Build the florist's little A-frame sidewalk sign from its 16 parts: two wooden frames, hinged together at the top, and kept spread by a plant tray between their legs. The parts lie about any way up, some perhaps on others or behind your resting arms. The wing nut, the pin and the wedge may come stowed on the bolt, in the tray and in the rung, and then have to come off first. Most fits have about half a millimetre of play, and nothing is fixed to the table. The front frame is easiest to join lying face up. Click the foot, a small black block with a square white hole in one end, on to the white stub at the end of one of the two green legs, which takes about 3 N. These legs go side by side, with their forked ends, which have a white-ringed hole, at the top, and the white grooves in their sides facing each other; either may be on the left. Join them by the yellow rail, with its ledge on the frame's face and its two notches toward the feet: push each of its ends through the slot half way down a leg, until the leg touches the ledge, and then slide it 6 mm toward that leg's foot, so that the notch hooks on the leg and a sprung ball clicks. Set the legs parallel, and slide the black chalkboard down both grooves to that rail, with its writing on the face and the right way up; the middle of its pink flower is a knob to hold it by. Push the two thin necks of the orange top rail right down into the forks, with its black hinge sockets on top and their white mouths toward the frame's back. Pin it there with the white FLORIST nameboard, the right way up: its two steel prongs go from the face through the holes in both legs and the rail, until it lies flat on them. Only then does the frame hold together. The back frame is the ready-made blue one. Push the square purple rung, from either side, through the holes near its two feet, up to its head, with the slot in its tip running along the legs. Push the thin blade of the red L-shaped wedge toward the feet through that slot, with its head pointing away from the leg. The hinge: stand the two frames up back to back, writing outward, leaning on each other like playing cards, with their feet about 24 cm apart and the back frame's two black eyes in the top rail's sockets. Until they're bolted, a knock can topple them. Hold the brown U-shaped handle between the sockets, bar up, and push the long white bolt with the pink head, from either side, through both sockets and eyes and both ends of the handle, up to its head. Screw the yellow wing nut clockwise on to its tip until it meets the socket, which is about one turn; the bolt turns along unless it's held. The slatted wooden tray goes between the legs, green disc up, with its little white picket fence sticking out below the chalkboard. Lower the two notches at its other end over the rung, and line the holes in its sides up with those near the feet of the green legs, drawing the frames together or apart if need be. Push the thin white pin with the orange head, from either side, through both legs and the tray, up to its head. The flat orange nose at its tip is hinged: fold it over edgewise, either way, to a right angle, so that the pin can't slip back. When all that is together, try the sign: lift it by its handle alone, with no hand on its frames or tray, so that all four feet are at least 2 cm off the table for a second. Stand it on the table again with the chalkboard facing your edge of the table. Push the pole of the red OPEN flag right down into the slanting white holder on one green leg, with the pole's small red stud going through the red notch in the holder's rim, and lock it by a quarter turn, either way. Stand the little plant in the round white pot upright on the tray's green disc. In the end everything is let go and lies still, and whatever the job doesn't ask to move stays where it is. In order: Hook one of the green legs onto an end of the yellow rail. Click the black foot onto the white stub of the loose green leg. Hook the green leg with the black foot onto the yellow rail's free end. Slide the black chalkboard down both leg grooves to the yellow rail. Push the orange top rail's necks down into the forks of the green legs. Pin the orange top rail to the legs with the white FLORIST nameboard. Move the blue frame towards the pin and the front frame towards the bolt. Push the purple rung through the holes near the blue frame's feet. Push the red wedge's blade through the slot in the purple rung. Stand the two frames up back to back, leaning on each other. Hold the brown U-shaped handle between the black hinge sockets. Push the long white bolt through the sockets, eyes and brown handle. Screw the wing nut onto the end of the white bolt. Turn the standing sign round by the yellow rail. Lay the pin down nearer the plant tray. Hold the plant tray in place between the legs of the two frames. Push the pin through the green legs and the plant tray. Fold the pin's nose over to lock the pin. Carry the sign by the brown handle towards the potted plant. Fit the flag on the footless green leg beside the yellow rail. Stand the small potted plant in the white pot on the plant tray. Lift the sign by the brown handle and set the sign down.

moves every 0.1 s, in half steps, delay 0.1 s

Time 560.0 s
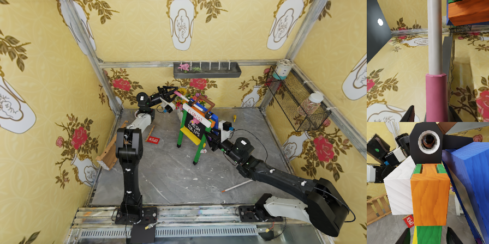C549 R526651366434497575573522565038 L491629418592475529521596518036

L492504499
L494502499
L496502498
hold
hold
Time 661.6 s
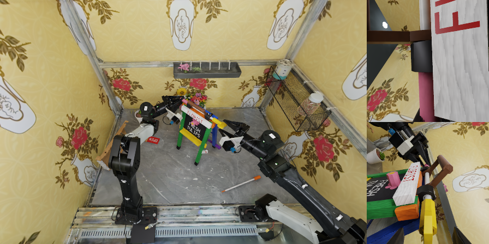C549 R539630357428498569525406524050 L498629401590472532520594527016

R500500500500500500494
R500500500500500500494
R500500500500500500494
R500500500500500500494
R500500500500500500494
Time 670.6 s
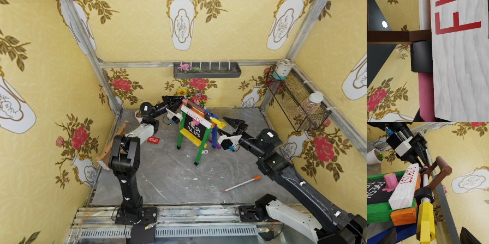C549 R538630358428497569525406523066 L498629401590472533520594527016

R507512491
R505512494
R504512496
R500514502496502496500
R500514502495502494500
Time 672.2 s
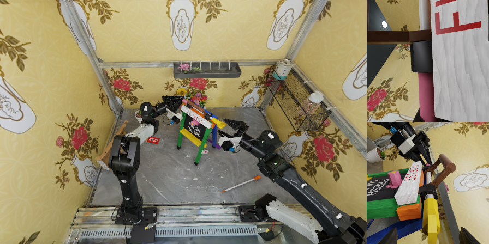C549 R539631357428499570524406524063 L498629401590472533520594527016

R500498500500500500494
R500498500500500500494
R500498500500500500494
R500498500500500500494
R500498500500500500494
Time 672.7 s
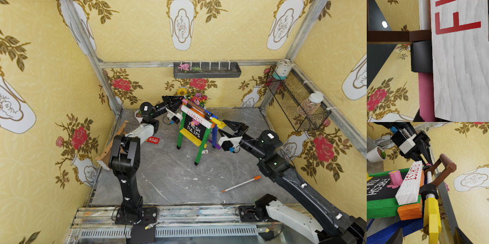C549 R539631357428499570524406524052 L498629401590472533520594527016

R500496500502500500494
R500496500502500500494
R500496500502500500494
R500496500500500500494
R500496500500500502494
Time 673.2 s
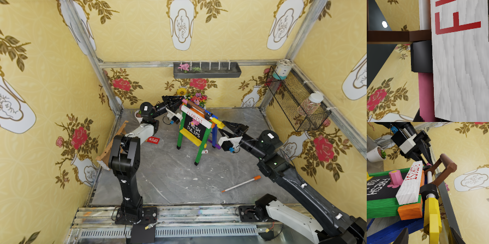C549 R539631357428500570524406524041 L498629401590472533520594527016

R500496500500500502494
R500496500500500502494
R500496500500500502494
R500496500500500502494
R500496500500500502494
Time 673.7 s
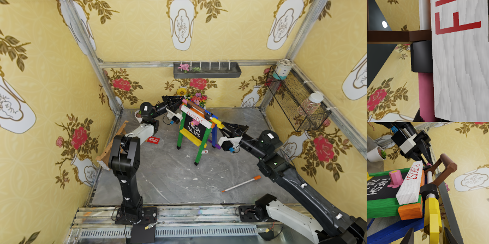C549 R539631357429500570524406524030 L498629401590472533520594527016

R500496500500500502494
R500496500500500502494
R500496500500500500494
R500496500500500500494
R500496500502500500494
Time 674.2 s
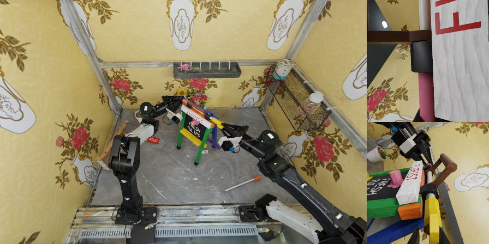C549 R539631357429500570524406524019 L498629401590472533520594527016

R500496500502500500494
R500496500502500500494
R500498500500498500495
R498500498500498500495
R498502498500498500495
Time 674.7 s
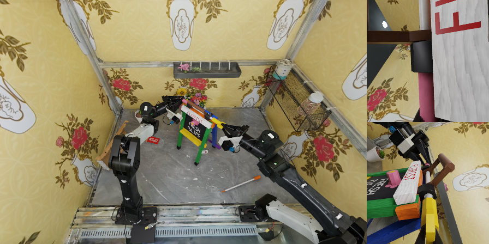C549 R539631357429499570525406523008 L498629401590472532520594527016

R496504498498498500495
R498504498498498500495
R498504498500498500495
R498504500500498500507
R498504498
R498504498
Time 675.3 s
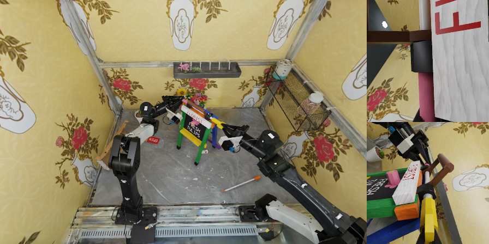C549 R539631357429499570525406523007 L498629401590472532520594527016

R498504498
R498504498
R498504498
R498504498
R498504498
R498504498
R498504498
hold
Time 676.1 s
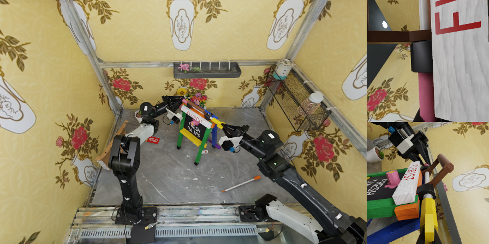C549 R539631357429498570525406523007 L498629401590472532520594527016

hold
R500504502467500531500 L505500494502502502500
R498504502433496562500 L513500487502506502500
R498502502407496588500 L513500487
R498502504394494602500 L511500487
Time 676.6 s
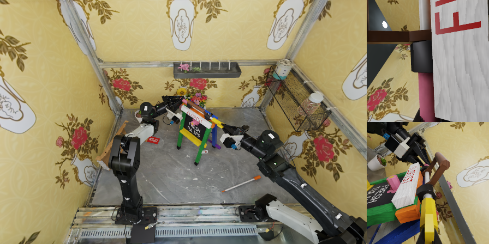C549 R539631357428498570539416537007 L498629401590472532520594527016

R498502504389494608500 L511500487
R498502504385494610500 L511498487
R499500506383494613500 L511500487
R499500506381496615500 L511498487
R499500506381496615500 L511500487
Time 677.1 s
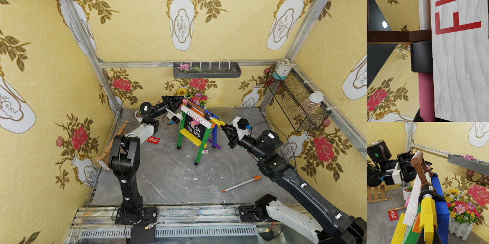C549 R539631357428497570570492571007 L498629401590472532520594527016

R499498506381496615500 L511500487
R499500508381496615500 L511500487
R499498508383496615500 L509500489
R499498508383496613500 L509500489
R499498508383498613500 L509500489
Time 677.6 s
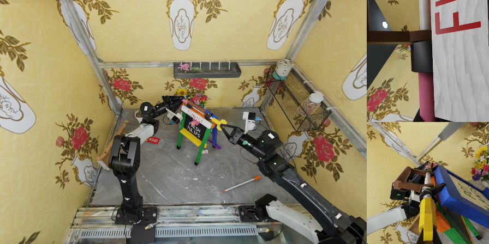C549 R539631357428497570540579545007 L498629401590472532520594527016

R499496508383498613500 L507500491
R499496508383498613500 L507500491
R499496508417500582500 L500502500500500500500
R499496508448502551500 L493504507498496500500
R499496508474502524500 L493504507
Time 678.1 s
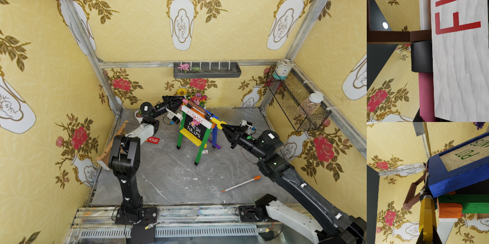C549 R539631357429497570484598489007 L499628401590472532520594527016

R499496506487504511500 L493504507
R499496506494504505500 L493504507
R501496508 L495504506
R499496506 L495504506
R499498506 L495504506
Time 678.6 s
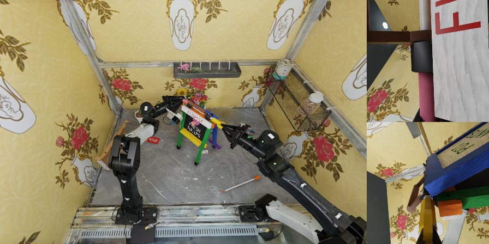C549 R539631357429497570473594477007 L499629401590472532520594527016

R500498504 L494502505
R502498504 L496502504
R502498502 L496502502
L496500502
L496500502
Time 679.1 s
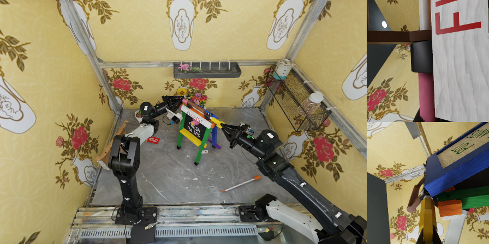C549 R538631358429497571473593477007 L498629401590472533520594527016

hold
hold
hold
hold
hold
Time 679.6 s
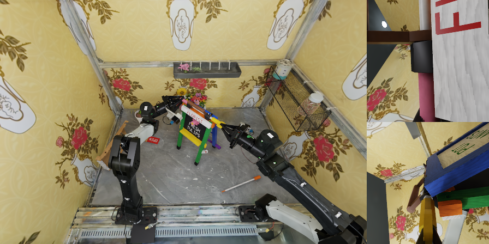C549 R538631358429497571474594477007 L498629401590472533520594527016

hold
R502498502500502500540
R502498502500502500540
R502496498502500500540 L494502505
R501494492502498502521 L489508515496494498500
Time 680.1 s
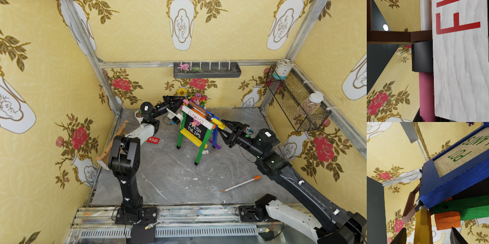C549 R538633360431500572475594476050 L500627399591472530520594528016

R501488490504496502512 L484512521494492499500
R501490492 L484512521494492499500
R499494494 L484512521494492499500
R500496496 L486512519494494499500
L489510517496494498500
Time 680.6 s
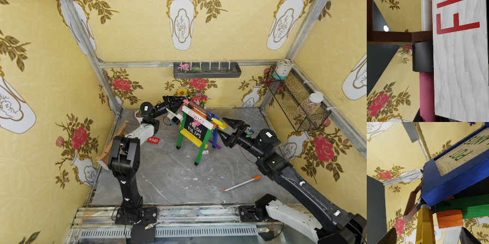C549 R538632359431499572474594477066 L499628399591472530519594528016

R498498498531500469500 L493506515498496498500
R500500498565502436500 L497504512
R500500500591504412500 L497504512
R500500500604506399500 L499502510
R500500500611506392500 L501500506
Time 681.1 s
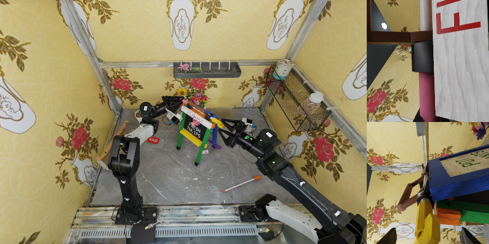C549 R538631358429498571502600504066 L498629400591473532519594527016

R500500500615506388500 L502498502
R502500502617508385500 L504496500
R500500502617508385500 L504496500
R502500502617508385500 L504496500
R502500502617508385500 L504496500
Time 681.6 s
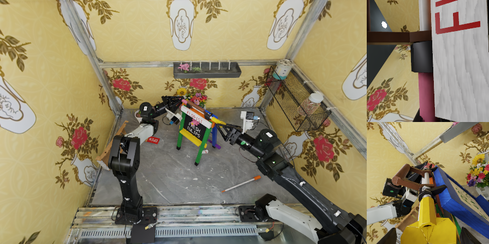C549 R538631358429498570558554561066 L498629401590472532519594527016

R502500502617508385500 L504498500
R502500502617508385500 L504498500
R502502504617508385500
R502502504617508385500
R502502502617508385500
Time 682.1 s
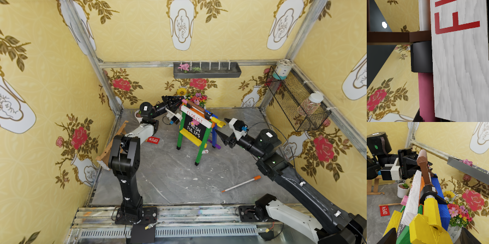C549 R538631358428498570564460565066 L498629401590472532519594527016

R500502502615508386500
R500502502583506418500
R502502504550504449500
R502502504524502476500
R502502504511502489500
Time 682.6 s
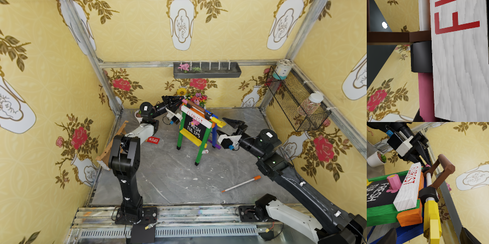C549 R538631358428499570527408527066 L498629401590472532519594527016

R500502502504500496500
hold
hold
hold
R504498502489498511500
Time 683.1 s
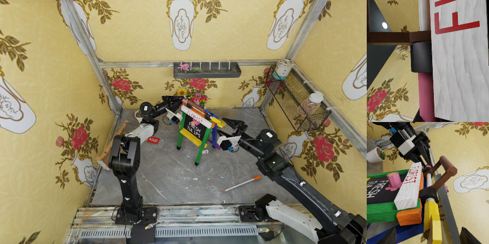C549 R538631358428499569524406523066 L498629401590472532519594527016

R508496503478496520500
R506496503479498518500
R502496500483498514500
R498500498489498509500
R498504500490498505500
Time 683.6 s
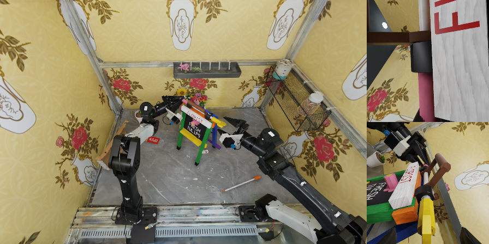C549 R539630358428498569530409529066 L498629401590472532519594527016

R498506500492498503500
R498506500492498503500
R500506500494500503500
R500504500
hold
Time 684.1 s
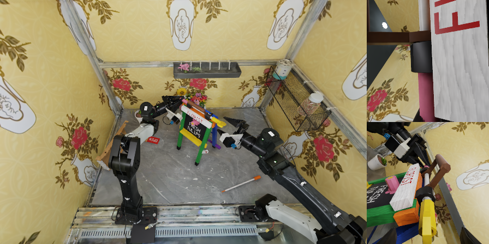C549 R539630358427499569531410531066 L498629401590472532519594527016

hold
hold
hold
hold
R500500502500500498495
R500500502500500498495
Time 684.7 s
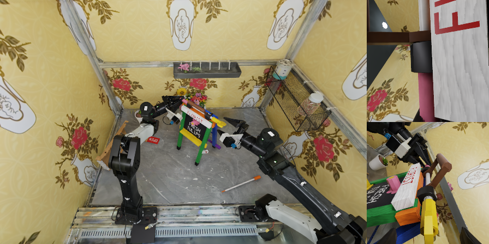C549 R539630358427499569532411533065 L498629401590472532519594527016

R500500500500500500494
R500500500500500500494
R500502500500500500494
R500502500500500500494
R500502500500500500494
